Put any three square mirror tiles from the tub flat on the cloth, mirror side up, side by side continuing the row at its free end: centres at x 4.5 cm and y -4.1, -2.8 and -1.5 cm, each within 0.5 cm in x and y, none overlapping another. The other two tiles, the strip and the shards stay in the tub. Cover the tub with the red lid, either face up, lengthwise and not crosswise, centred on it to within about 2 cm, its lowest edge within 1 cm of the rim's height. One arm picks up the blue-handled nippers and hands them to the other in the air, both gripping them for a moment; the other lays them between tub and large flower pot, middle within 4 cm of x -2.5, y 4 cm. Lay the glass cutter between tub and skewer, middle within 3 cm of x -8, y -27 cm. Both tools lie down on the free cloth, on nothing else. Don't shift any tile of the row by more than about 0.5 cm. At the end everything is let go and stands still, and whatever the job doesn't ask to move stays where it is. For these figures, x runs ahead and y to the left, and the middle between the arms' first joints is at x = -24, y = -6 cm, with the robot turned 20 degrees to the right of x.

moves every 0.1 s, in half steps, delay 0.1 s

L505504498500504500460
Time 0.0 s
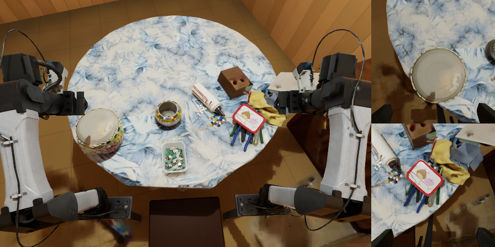C562 R586643345496589546600503504092 L410643342499588548600500503092

L512506496499506502460
L528514487497516503460
L543516482496524505466
L562524472495538507478
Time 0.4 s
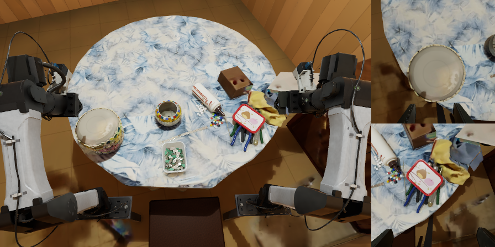C562 R586643345496589546600503504092 L414646341502589545600499497026

L573530466494546511494
L586538460493554512500
L591544457493558512500
L594546456492560514500
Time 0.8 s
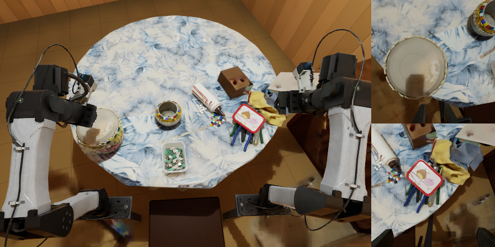C562 R586643345496589546600503504092 L428652336510592539596501472020

L595546459492562514500
L594546461493560512500
L591548462493560512500
L592548460493560512500
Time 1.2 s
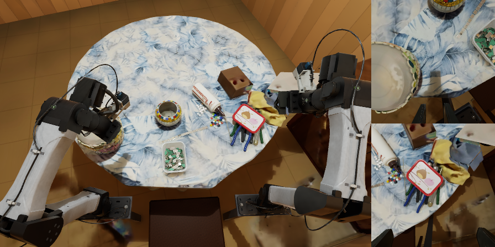C562 R586643345496589546600503504092 L448662327517595525577503436020

L594550461491560512500
L593554463489558513500
L593556463489558513500
L587554467489560511500
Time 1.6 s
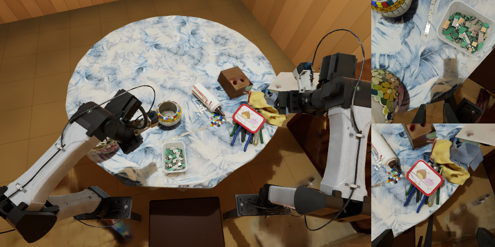C562 R586643345496589546600503504092 L465671319518598512550502414020

L582554469489560511500
L576558475493544508500
L577564478494530504500
L560562482497514501500
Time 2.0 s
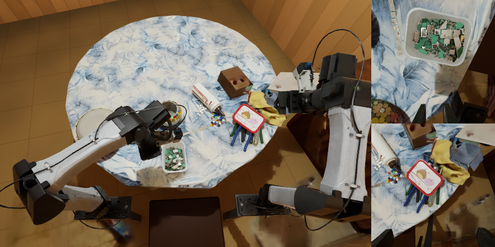C562 R586643345496589546600503504092 L479681315515599504526500403020

L547560488
L528544494
L519530496
L509516499
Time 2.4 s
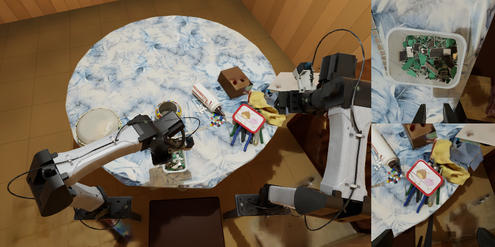C562 R586643345496589546600503504092 L485688314515599503522500402020

L504508500
L502506501
L502506501
L502506501
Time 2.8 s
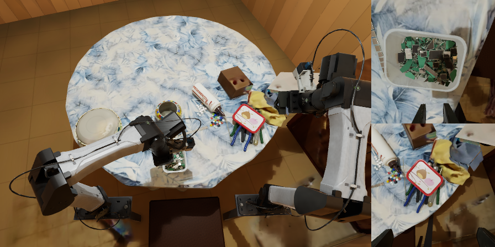C562 R586643345496589546600503504092 L485689314515599503523500403020

L502506501
L500504500
hold
hold
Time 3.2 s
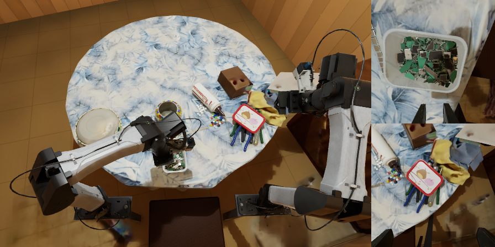C562 R586643345496589546600503504092 L485690314515599503523499403020

hold
L501506496499500502500
L501512496498502506500
L504530491496502511500
L504544489496504518500
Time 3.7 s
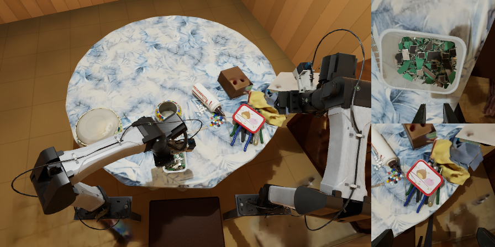C562 R586643345496589546600503504092 L486691313514599502523499403020

L503552486496504522500
L502552488496504522500
L501538492498502516500
L501526496500500511500
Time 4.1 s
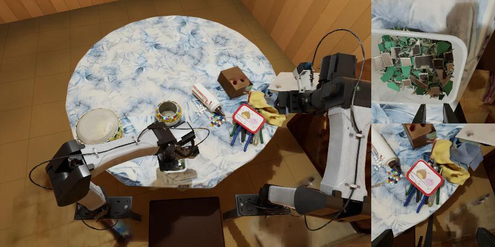C562 R586643345496589546600503504092 L487700310502600498520497402020

L500510500
L499504502
hold
hold
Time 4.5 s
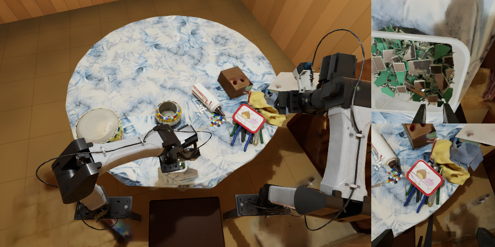C562 R586643345496589546600503504092 L487702310499600498520498402020

L497504501
L497508501
L497510501
L497512501
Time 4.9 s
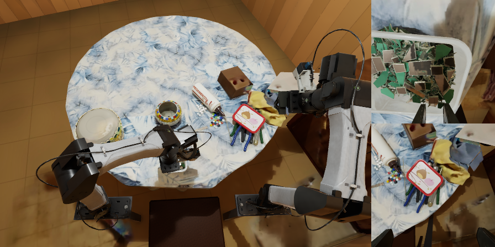C562 R586643345496589546600503504092 L487703310499600498520498402020

L497512501
L496512500
L496508500
L497504501
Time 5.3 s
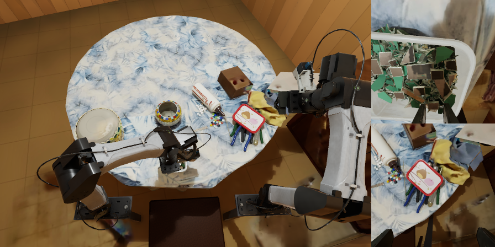C562 R586643345496589546600503504092 L487705310499600498520499402020

L496504500
L496504500
L496504500
L496504500
L496504499
L496504499
L496504499
L496502499
L498502499
hold
L498502499
L498502499499500502495
L498502499499500502495
L499502497499500502494
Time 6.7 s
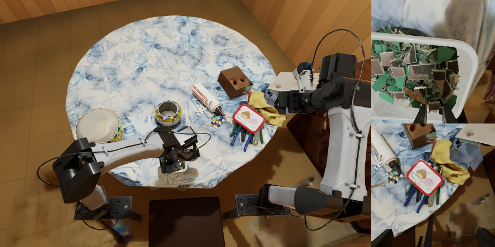C562 R586643345496589546600503504092 L487705310499600500520500402016

L499502497497500501494
L499502497497500501494
L499502497497500501495
L499502497499500502495
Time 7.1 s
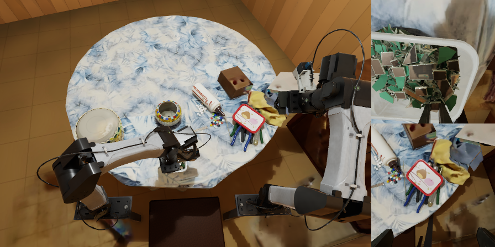C562 R586643345496589546600503504092 L487705310499600499520500402010

L499502497499500502495
L498502499499500502495
L498502499500500500495
L500500500500500500507
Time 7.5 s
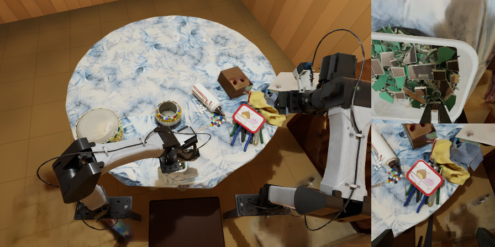C562 R586643345496589546600503504092 L487705310499600499520499402009

L499496497
L498494499
L502492501
L502488501
L502486501
L503476503
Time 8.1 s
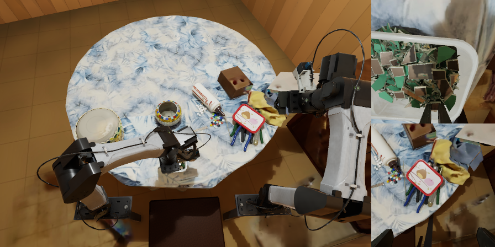C562 R586643345496589546600503504092 L486705310498600499520499402009

L505466504
L500454522502498494500
L501442543505496491500
L489444581509490486500
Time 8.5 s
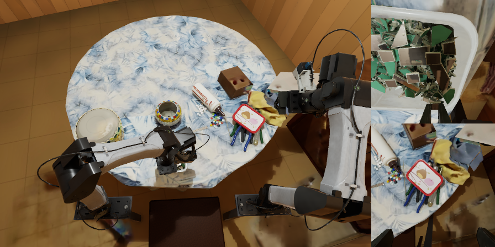C562 R586643345496589546600503504092 L482704309492600495521497402009

L473454605510486485500
L453468623509484486500
L445476633511484489500
L466510613511492489500
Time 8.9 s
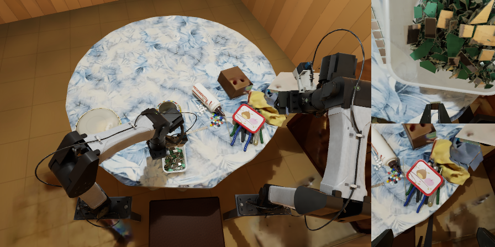C562 R586643345496589546600503504092 L473702323494600494533496406009

L489540590512500490500
L508552559510506491500
L506554530506506496500
L506534519504504495500
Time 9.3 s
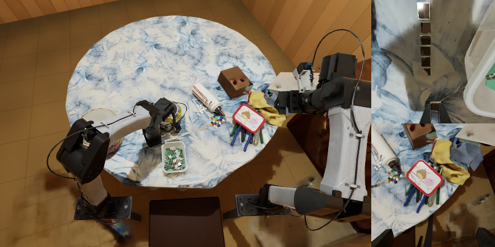C562 R586643345496589546600503504092 L470712335496600496537497407009

L507514520506502496500
L509496521507502494500
L509488521509500493500
L507484520508500495500
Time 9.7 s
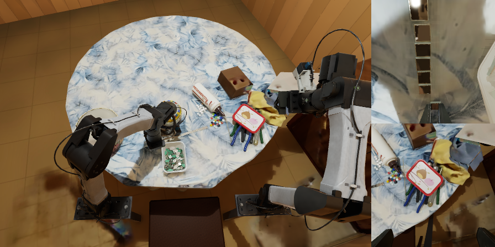C562 R586643345496589546600503504092 L470717335496600495536497407009

L508484518507500494500
L507484520508500495500
L507484520509500493500
L507484520508500495500
L508484518507500494500
L507484520509500493500
L507484520509500493500
L508484518508500495500
L508484518507500494500
L507484520508500495500
L507482515509500493500
L505480510508500495500
L504480512507500494500
L506482517507500494500
L507482520507500494500
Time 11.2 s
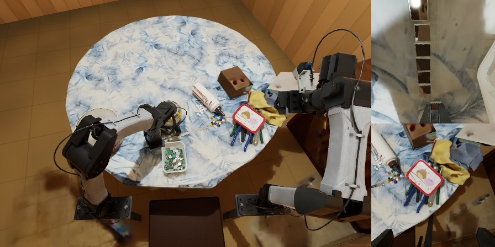C562 R586643345496589546600503504092 L470717335496600495535497407009

L509482522507500494500
L509482522507500494500
L509482522507500494500
L509482522507500494500
L509482522508500495500
L509482521507500494500
L513484518507500494500
L510486512506500496500
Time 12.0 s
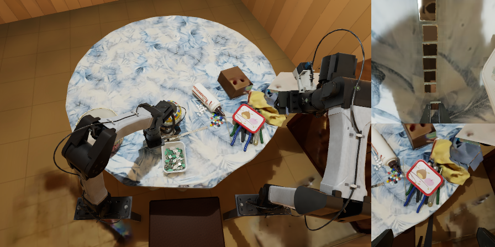C562 R586643345496589546600503504092 L470717337497600496536497407009

L506490507
L504492501
L504494501
L504494501
L504494501
L502494501
L502494501
L502496501
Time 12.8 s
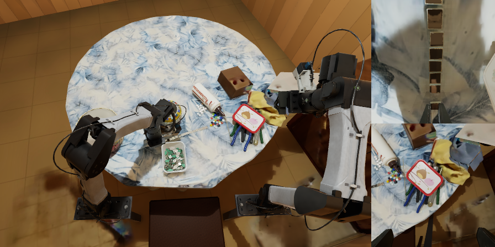C562 R586643345496589546600503504092 L470716338498600497536498407009

hold
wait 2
L502502501
L504504501
L504508501
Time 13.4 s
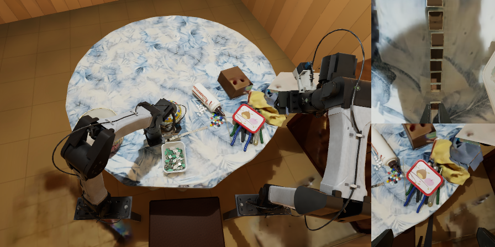C562 R586643345496589546600503504092 L471715338498600498536499407009

L502512501
L500514500
L497518497
L496516494
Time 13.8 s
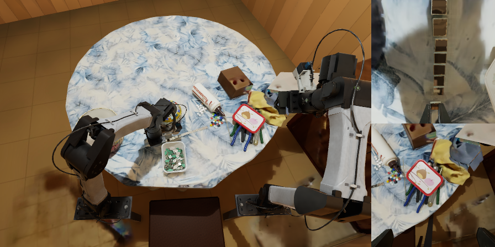C562 R586643345496589546600503504092 L471715339499600500536500407009

L495516492
L495518492494500504500
L495516492494500504500
L493518491494500504500
L495516492495500502500
L495516492495500502500
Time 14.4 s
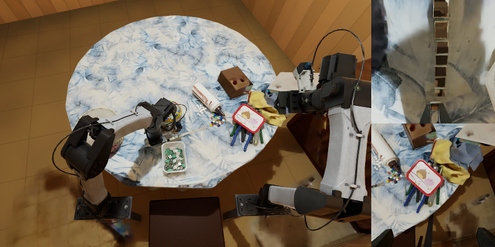C562 R586643345496589546600503504092 L472715340500600500536500407009

L495514492
L495510492
L497508492
L497506492
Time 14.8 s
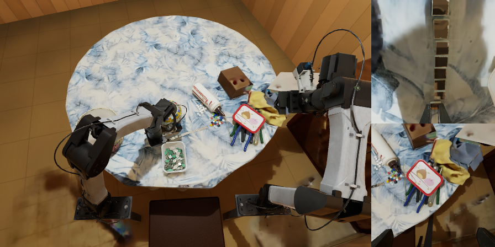C562 R586643345496589546600503504092 L471717339499600499536500407009

L498504495
L500502496
hold
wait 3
L500500500500500500514
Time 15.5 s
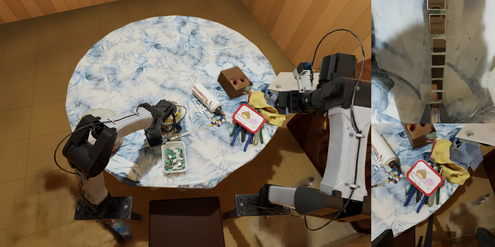C562 R586643345496589546600503504092 L471717339499600498536499407009

L500500500500500500509
hold
hold
hold
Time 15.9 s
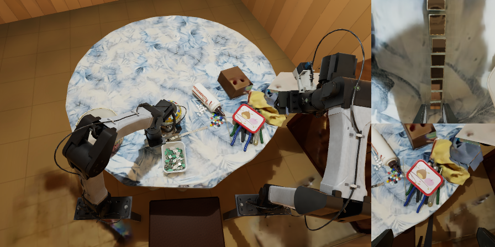C562 R586643345496589546600503504092 L471717339499600498536499407019

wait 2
L500498500500500500506
L499494502500500500506
L499492502
L499490502
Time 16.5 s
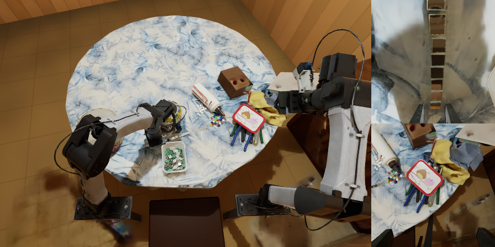C562 R586643345496589546600503504092 L471717339499600498536499407024

L501486503
L502484505
L502482505
L503478508
L503470508
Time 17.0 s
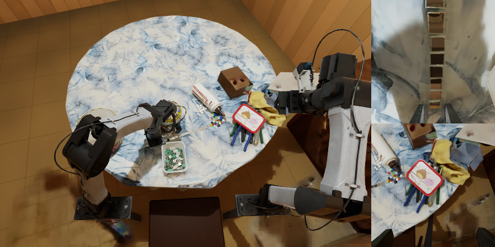C562 R586643345496589546600503504092 L471717338498600497536498407024

L507460511
L510436514506500496500
L514414520508500495500
L526388510512502492496
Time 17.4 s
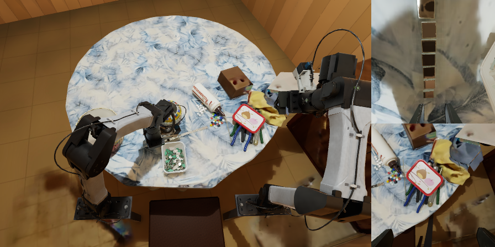C562 R586643345496589546600503504092 L469714336495600492536495407024

L537372497514504490500
L564396460515510489500
L590430427515512489500
L590460408509512493500
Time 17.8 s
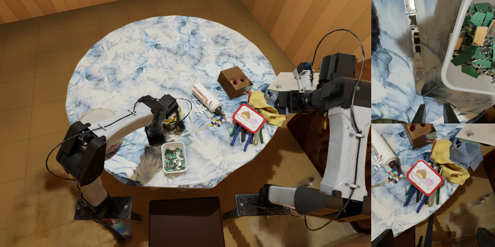C562 R586643345496589546600503504092 L475701331496600496530497405021

L578476406506508496500
L555494429
L540508451503496497500
L522512476503494497500
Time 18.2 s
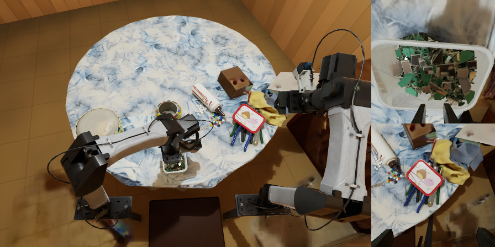C562 R586643345496589546600503504092 L489701315497600497520498402021

L511512493503492497500
L503508499503494499500
hold
hold
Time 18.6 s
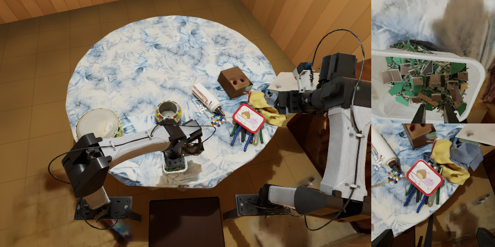C562 R586643345496589546600503504092 L490703314498600498522499403021

hold
hold
hold
hold
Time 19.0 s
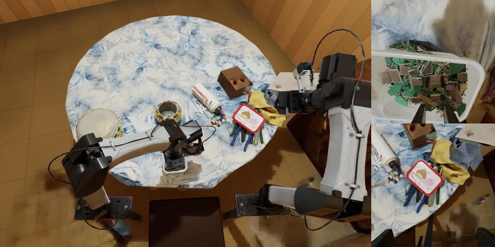C562 R586643345496589546600503504092 L491703314498600498523499403021

hold
hold
L499502502
L500504500
